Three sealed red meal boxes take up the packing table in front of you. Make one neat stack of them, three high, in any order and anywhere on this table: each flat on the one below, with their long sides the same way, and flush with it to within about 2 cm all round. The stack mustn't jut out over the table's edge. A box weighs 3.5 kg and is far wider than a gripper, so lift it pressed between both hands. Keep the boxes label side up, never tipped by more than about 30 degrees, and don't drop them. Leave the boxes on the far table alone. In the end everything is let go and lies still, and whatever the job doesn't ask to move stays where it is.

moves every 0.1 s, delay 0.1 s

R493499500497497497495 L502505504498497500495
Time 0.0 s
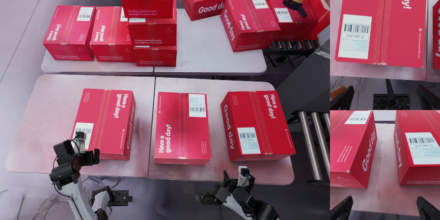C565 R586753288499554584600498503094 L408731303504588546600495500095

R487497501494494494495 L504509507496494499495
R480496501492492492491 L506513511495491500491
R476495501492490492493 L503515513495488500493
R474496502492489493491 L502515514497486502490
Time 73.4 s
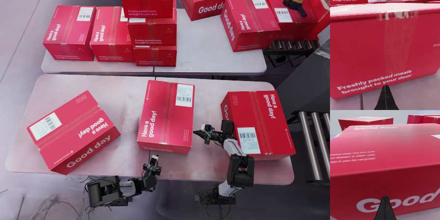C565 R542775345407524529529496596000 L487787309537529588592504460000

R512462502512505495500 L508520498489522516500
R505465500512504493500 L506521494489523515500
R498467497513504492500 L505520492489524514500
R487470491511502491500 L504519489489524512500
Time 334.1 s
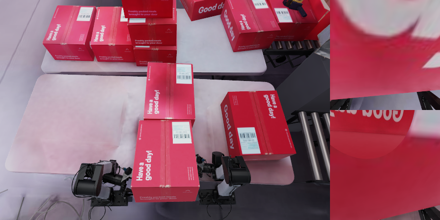C565 R531803300405526517522518596094 L462794272593522471485449415094

R493466497502491516500 L504480540504483484500
R493466497501491516500 L504479540503484484500
R493466497501491516500 L503479540503485484500
R493467497500490515500 L502478539504486484500
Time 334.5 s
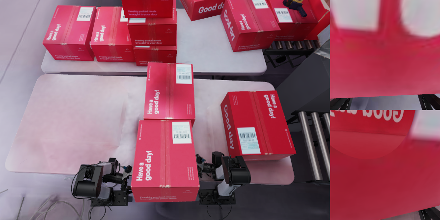C565 R531803301405526517522517596094 L462796276595523477490452413095

R493467496500490515500 L502477539504487483500
R493467496500490515500 L502475537504489483500
R493466497501491516500 L501474536504490483500
R493466497501491516500 L501474534504490484500
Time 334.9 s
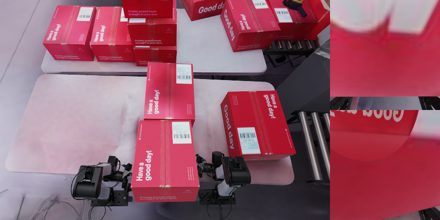C565 R531803300405527517522518596094 L462797280595523482494455411095

R493466497501491516500 L501473535504491484500
R493467496500491516500 L501473536506491484500
R493467496499491515500 L501472534506492483500
R493468496499491515500 L501471531505492483500
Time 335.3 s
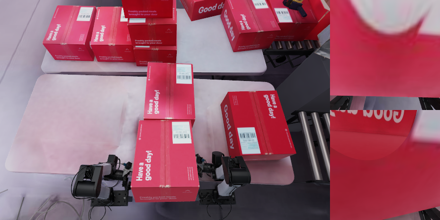C565 R531803301405526517522516596094 L462798283596524484496456410095

R493468496499491515500 L501470528504493483500
R493468496499491515500 L501469526503494483500
R493468496499491515500 L501469525504494483500
R493468496499491515500 L501468524504494483500
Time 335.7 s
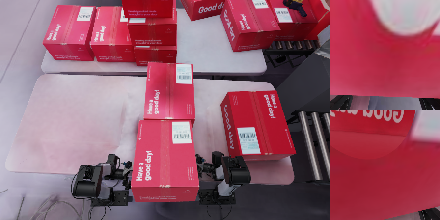C565 R531803301405526517522517596094 L462799284596524486498457410095

R493468496499491515500 L501468524504495483500
R493468496499491515500 L501468524504495483500
R493468496499491515500 L501468524504495483500
R493468496499491515500 L501468524504495483500
